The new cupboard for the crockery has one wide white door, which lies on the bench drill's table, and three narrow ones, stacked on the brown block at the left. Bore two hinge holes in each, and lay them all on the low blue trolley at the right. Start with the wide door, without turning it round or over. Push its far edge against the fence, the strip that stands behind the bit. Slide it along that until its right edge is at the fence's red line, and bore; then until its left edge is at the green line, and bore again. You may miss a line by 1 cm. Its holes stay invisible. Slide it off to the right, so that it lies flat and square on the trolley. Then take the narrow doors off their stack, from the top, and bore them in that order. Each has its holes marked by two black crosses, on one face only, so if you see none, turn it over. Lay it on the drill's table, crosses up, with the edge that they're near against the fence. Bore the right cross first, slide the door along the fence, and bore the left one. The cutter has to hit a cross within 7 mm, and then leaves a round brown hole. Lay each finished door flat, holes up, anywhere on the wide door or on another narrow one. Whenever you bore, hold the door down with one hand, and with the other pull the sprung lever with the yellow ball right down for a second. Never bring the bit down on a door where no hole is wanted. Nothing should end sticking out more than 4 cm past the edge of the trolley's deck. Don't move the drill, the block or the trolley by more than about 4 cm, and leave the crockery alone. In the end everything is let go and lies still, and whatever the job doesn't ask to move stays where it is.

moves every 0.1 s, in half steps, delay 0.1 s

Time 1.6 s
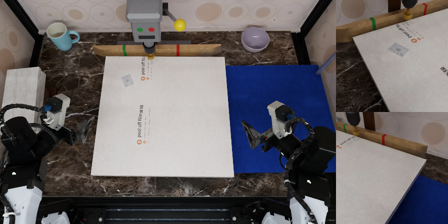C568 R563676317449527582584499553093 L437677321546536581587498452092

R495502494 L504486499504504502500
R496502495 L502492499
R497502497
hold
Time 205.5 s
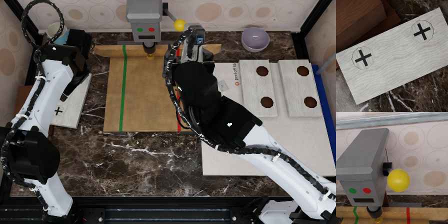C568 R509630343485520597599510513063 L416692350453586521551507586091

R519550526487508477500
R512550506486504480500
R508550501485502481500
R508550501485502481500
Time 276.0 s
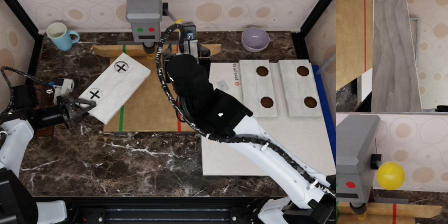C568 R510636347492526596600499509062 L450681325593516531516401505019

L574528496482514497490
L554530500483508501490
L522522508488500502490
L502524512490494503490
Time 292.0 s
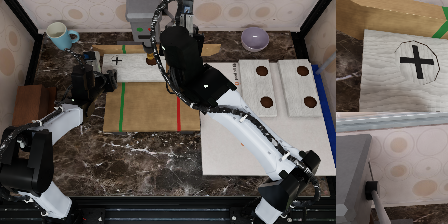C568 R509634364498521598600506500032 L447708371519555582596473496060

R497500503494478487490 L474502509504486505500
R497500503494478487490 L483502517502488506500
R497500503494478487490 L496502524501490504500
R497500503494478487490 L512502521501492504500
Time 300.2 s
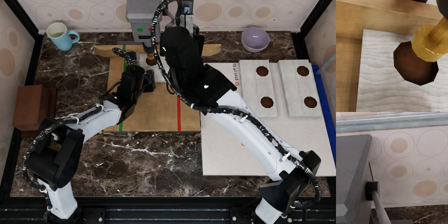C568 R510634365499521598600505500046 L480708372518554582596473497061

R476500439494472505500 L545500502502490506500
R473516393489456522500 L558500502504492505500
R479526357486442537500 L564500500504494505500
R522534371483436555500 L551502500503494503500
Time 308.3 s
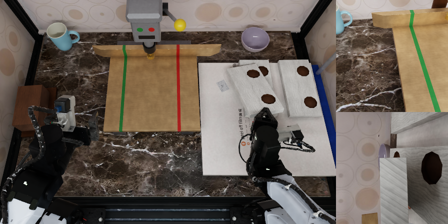C568 R581700331533529590506594467018 L438675319508543590600499491091

R528506506517534502490
R526524497517524502490
R522538492514520501490
R518542488511516501490
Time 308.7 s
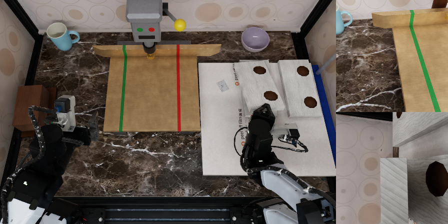C568 R582701335542526587502596471018 L438675319508543590600499491091

R519542485506514501490
R517542483503512503514
R515542483497510505512
R515544483495510509522
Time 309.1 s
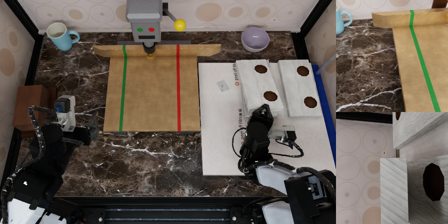C568 R583705335544523587501597474024 L438675319508543590600499491091

R511532488500510513511
R512532490500508513517
R512536493499508514511
R512532496500508516517
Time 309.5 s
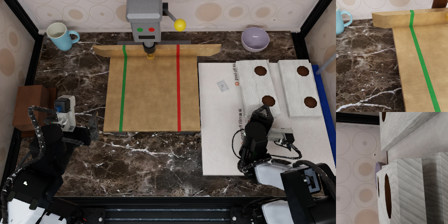C568 R584709335545527585497596472048 L438675319508543590600499491091

R510530497500506516512
R510530500500506516518
R508530501500506516511
R503522487496502511506
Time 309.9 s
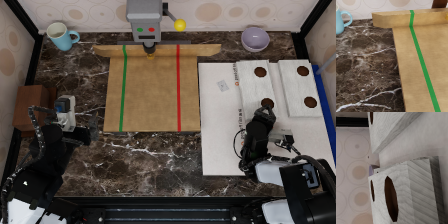C568 R585713335544531584490595470070 L438675319508543590600499491091

R496516473489496506500
R489538439466484496500
R484566407444476488500
R482590389424464476520
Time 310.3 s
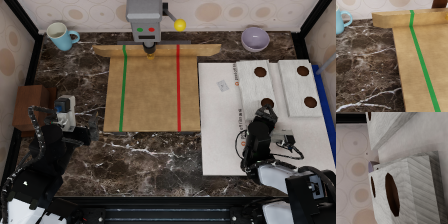C568 R584712333540534585489594467073 L438675319508543590600499491091

R481600387412456468520
R482556404417444461511
R481514420421436456500
R488454453431438456500
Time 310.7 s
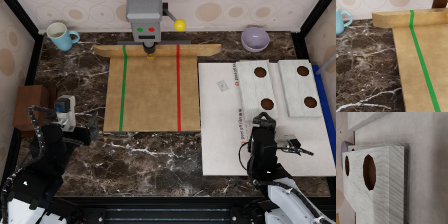C568 R581712322528551582509583445092 L438675319508543590600499491091

R489410486443440459500
R491414502454454465500
R494440505463464473500
R495498491468476482500
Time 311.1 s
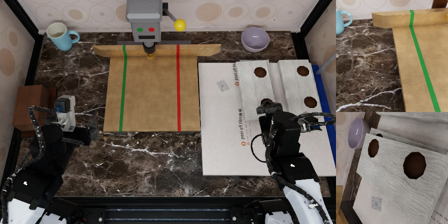C568 R579689324517558579537571440092 L438675319508543590600499491091

R499528486473488489500
R499534486482494494500
R499524493489498496500
R500516500493500498500
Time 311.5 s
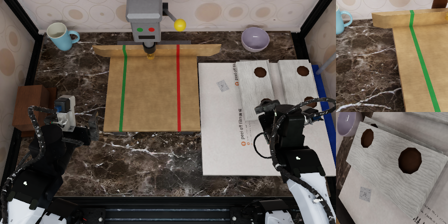C568 R579690323515566574546562436092 L439675319509543590600499491091

R501514502493500498500
R501512502
R501506502
hold
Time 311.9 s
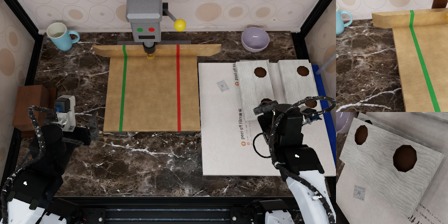C568 R579692322515568572547559434092 L439675319509543590600499491091

hold
hold
hold
hold
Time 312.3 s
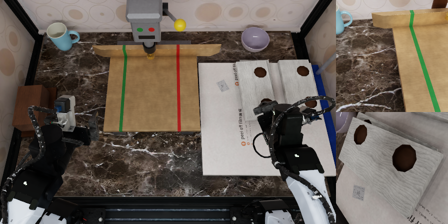C568 R579692322515568572547559434092 L439675319509543590600499491091

hold
hold
hold
hold
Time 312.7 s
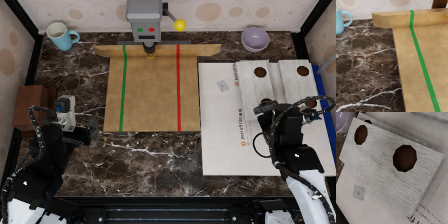C568 R579692323515568572547559434092 L439675319509543590600499491091

hold
hold
hold
hold
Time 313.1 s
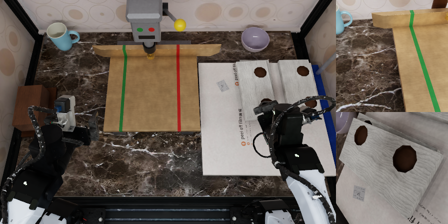C568 R579692323515568572547559434092 L439675319509543590600499491091

done
